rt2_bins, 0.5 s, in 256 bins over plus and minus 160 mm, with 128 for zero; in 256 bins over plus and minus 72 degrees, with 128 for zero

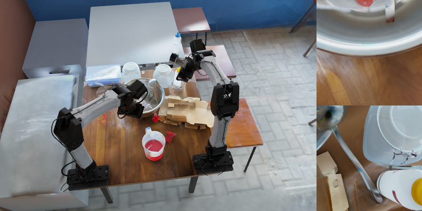R 434 -206 210, 40 40 -83, 85 -49 18, 79. L 231 69 165, 24 -6 -97, -36 -93 -3, 72. Camera -376 18 1111, 56 -7 -83, -12 -99 0

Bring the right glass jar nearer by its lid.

0 192 155 110 132 136 113 0 105 205 130 129 138 192 8
